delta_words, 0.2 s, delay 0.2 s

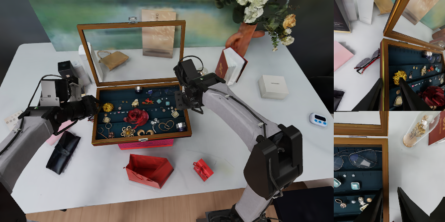R 96 613 412, 0 90 43, 99 -6 13, 33. L -252 606 384, 31 72 61, 88 -46 9, 37. Camera 758, 2 86 52, 100 -3 0

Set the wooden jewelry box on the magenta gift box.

R left 4 up 75 near 7 tipaway 4 cw 1 tipleft 3 open 1 L left 36 up 58 near 24 tipaway 2 ccw 1 tipleft 3 open 1
